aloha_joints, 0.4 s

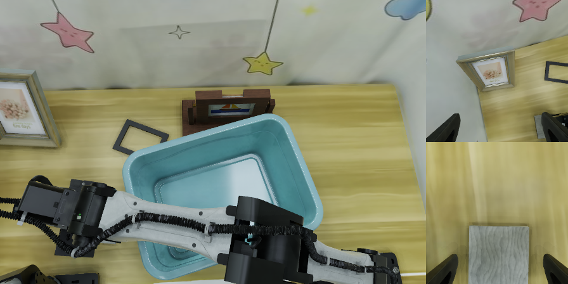R joints 75 139 117 -42 -3 -6, 140 248 39, 6 43 -90, 99 -14 0, 93. L joints 17 72 83 -68 12 30, 293 360 278, 56 -5 -82, -26 -96 -12, 93. Camera 59 -5 726, 32 -5 -95, -6 -100 3
[0.295, 1.251, 1.445, -1.195, 0.215, 0.530, 0.99, 1.312, 2.431, 2.047, -0.739, -0.049, -0.111, 0.99]

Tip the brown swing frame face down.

[0.295, 1.251, 1.445, -1.195, 0.215, 0.530, 1.00, 1.290, 2.337, 2.121, -0.909, -0.095, -0.165, 0.65]
